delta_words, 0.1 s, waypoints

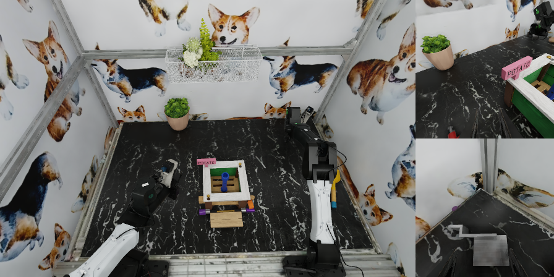R 488 839 792, 60 54 59, 68 6 -74, 62. L -124 702 423, 44 27 86, 88 7 -47, 24. Camera 891, -1 76 64, 100 1 0

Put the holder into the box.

R right 8 down 28 away 2 tipnear 3 ccw 1 open 1 L right 0 tipaway 0
